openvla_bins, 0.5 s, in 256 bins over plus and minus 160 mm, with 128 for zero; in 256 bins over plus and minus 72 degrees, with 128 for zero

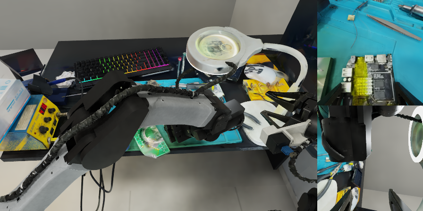R 260 -2 490, -60 -44 67, -10 -79 -61, 55. L 60 59 669, -33 1 95, 89 -35 31, 79. Camera 551, 0 -67 -74

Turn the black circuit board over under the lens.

128 128 128 128 128 128 149 128 122 116 129 130 127 198
